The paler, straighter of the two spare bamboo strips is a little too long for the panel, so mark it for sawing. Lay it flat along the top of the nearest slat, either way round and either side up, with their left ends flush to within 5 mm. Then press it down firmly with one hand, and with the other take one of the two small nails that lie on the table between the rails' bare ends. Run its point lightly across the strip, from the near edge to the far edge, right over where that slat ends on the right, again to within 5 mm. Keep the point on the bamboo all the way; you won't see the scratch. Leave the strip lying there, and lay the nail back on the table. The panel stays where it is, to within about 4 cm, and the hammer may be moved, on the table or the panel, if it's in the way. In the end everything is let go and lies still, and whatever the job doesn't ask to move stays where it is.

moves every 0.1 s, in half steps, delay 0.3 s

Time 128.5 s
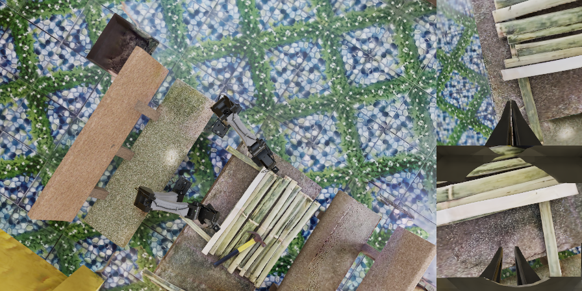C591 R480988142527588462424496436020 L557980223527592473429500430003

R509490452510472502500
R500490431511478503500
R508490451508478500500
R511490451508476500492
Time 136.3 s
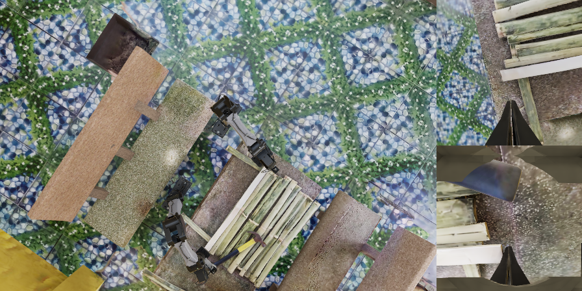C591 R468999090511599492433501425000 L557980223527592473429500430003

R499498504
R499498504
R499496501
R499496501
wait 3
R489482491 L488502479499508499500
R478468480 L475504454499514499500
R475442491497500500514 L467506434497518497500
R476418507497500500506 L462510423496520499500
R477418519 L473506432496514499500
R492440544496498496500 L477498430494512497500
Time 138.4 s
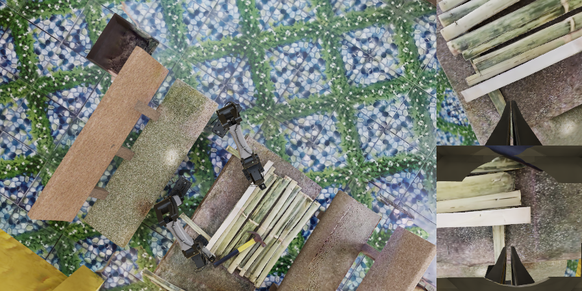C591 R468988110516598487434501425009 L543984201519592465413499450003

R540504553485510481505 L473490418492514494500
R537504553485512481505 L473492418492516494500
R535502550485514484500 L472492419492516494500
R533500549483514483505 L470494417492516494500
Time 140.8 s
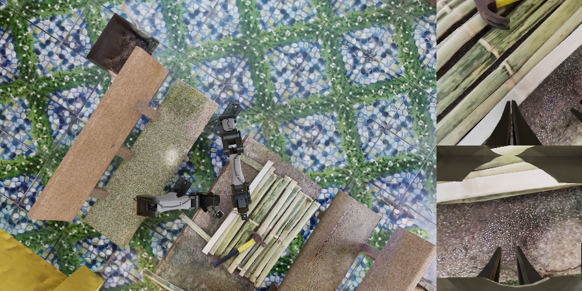C591 R486999158540586468433504426026 L526992161510586450402501481003

R512498483492506497500 L486520494
R510498482490506498500 L485520496
R509498483492504497500 L485520496
R509498483492504497500 L485520496
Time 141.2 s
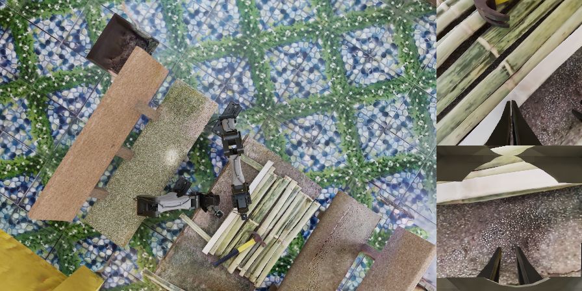C591 R487999158541585468432504426026 L526993161510586450402501481003

R509498483492504497500 L485520496
R510496485492504497500 L485520496
R510496485492504497500 L485520496
R509498486492504500500 L485520496
R506498486492504500500 L486518497
R506498486492504500500 L490510498
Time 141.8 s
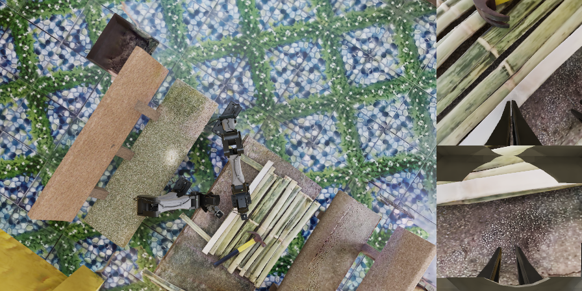C591 R487999157541585467432505427026 L526993160510586450402501482003

R507496487493504498500 L496504499
R507496487493504498500
R507496487493504498500
R507496487493504498500
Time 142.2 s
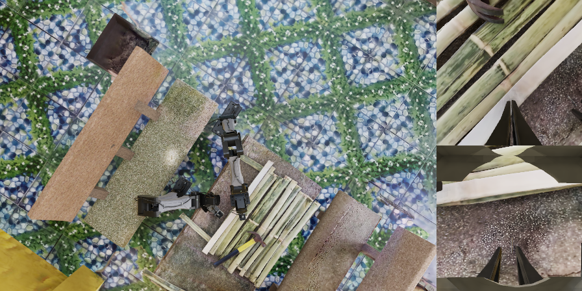C591 R487999157541585466432504427026 L524996160509587451401501483003

R507496487493504498500
R506496489494504497500
R507496490494504497500
R506498492
R506498492
R504498493
R503500492
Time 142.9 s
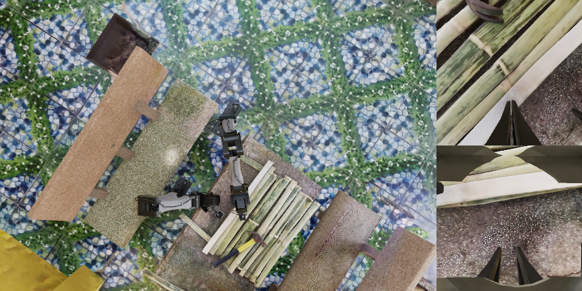C591 R487999156541584465432503427026 L524996160509587451401501484003

R503500492
R506500492499504499500
R507500493500504497500
R504504493
R503506494500504500500
R497510494499502504500
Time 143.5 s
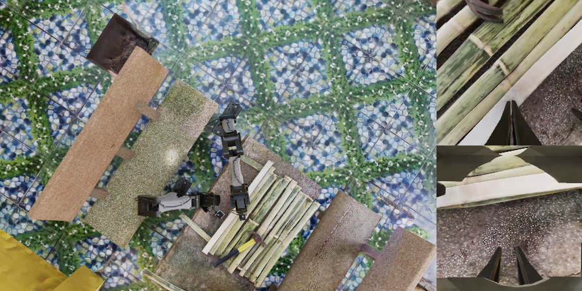C591 R488999156542584465431504427026 L524996160509587451401501484003

R492514494500502508500
R489514494500502508500
R489512494500502508500
R489514494500502508500
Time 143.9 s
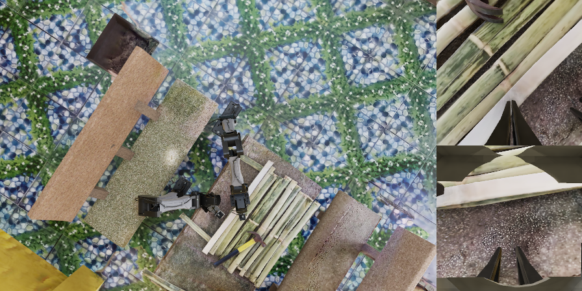C591 R488999156541584465431503427026 L524996160509587451401501484003

R487516496498502510500
R487518496500502511500
R487518496500502511500
R487516496500502511500
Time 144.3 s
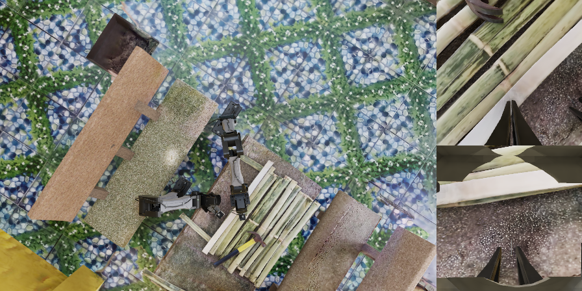C591 R487999156540585465431502427026 L524996160509587451401501484003

R487516496498502510500
R487514496498502510500
R487514496498502510500
R487516496500502511500
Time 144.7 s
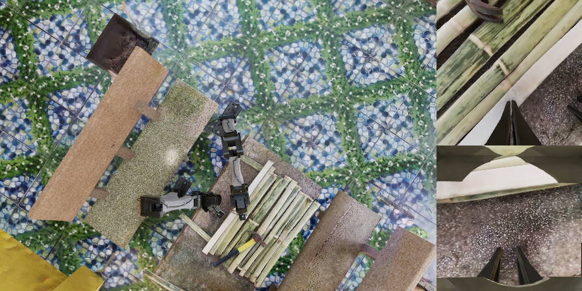C591 R486999156537586465431500427026 L524996160509587451401501484003

R500500500500500500500
R500500500
hold
hold
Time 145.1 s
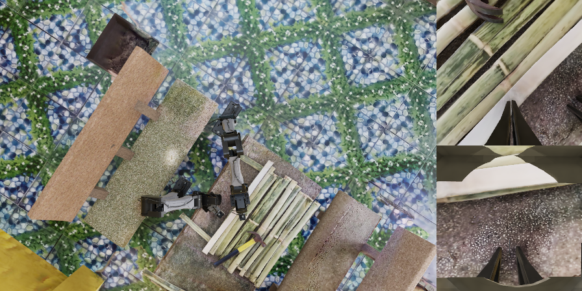C591 R486999156536586464431499428026 L524996160509587451401501484003

R494506500501500504500 L500506500
R489512500500500508500 L500512500503500500500
R489512500500500508486 L500520500506500500500
R490512501500500508486 L499526501507500502500
R489512500500500508488 L500522500507500502500
R489512500500500508495 L499516499
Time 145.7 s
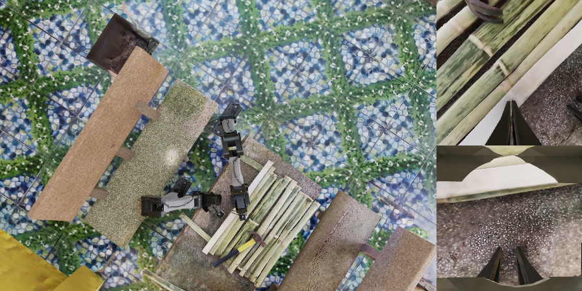C591 R486999156536586464431499428023 L524997160509587452401501484003

R487512498500500508500 L497526508510500502500
R487512498500500508500 L497536520514500503500
R486512500500500508494 L494550531520500503500
R486512500500500508494 L492562541525500503500
